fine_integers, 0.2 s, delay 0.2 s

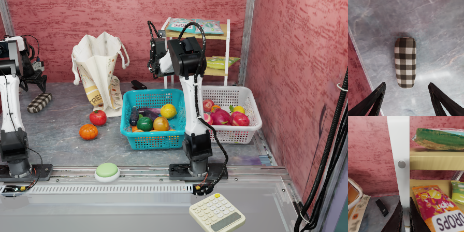R 542 -183 251, 99 -11 -8, -11 -99 1, 14. L 484 411 95, 22 -5 -98, -18 -98 1, 84. Camera -861 -207 761, 86 -1 -52, -1 -100 0
54184,-18283,25095,22443,-1172,20776,1363,48357,41125,9468,30830,-2745,3424,8439

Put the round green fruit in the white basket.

54217,-18214,25105,22425,-1167,20776,5024,48359,41123,9475,30837,-2740,3447,8448
